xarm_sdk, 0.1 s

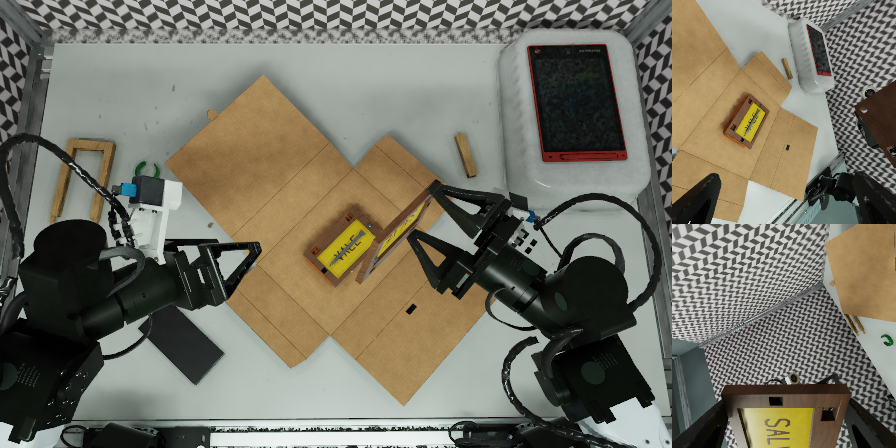R 305 -104 300, 65 76 -11, -39 20 -90, 80. L 273 129 270, 48 -70 -52, -20 -67 72, 91. Camera 155 7 851, 25 -1 -97, -1 -100 1
right.set_servo_cartesian([304.9, -104.5, 299.8, -97.2, 24.9, -43.6])
right.set_gripper_position(744)
left.set_servo_cartesian([273.1, 129.4, 270.3, 126.2, -27.5, 15.5])
left.set_gripper_position(847)

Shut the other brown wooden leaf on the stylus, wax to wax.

right.set_servo_cartesian([296.3, -78.0, 327.4, -85.9, 16.3, -33.7])
right.set_gripper_position(602)
left.set_servo_cartesian([248.5, 108.0, 286.4, 118.3, -22.1, 14.0])
left.set_gripper_position(850)
